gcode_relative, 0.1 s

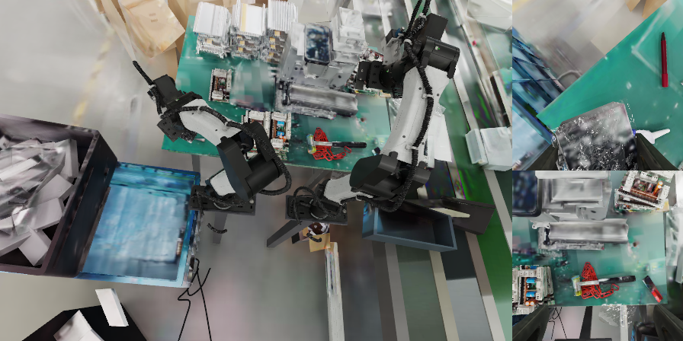R 280 -208 313, 48 -3 -87, -1 -100 2, 94. L 209 323 82, 39 18 -91, 75 -63 19, 64. Camera -263 169 875, 40 -12 -91, 6 -99 16

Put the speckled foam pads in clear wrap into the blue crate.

T2 G91 G1 X-8.3 Y4.0 Z-2.1 A-0.1 B0.1 C1.0 S58.2
